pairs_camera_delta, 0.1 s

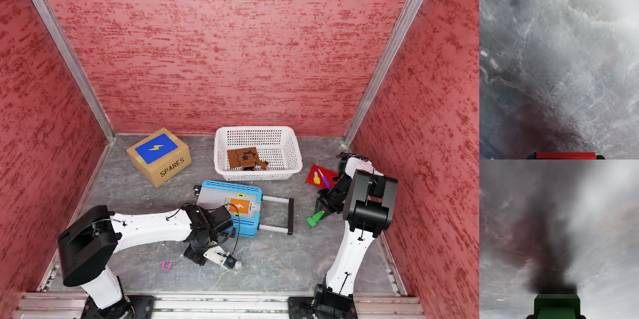R 298 206 931, -38 75 53, 54 65 -53, 22. L -117 316 828, -1 64 77, -48 68 -56, 32. Camera 882, 1 -64 -77

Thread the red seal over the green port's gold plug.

R: position x=+7 y=+3 z=+17 rotation rx=+1.0 ry=+0.5 rz=-1.8 grip=-2 | L: position x=+0 y=+0 z=+0 rotation rx=+0.0 ry=+0.1 rz=+0.0 grip=-4
